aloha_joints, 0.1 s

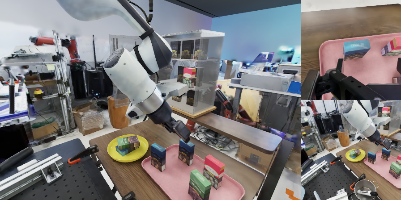R joints 43 34 -42 -123 145 175 58, 583 -78 143, 58 -19 -79, -17 -98 10, 86. Camera 230 -364 427, 58 75 -32, 79 -61 0
[0.757, 0.589, -0.732, -2.150, 2.524, 3.048, 1.004, 0.99]

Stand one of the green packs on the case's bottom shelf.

[0.760, 0.553, -0.807, -2.266, 2.517, 2.917, 0.951, 1.00]
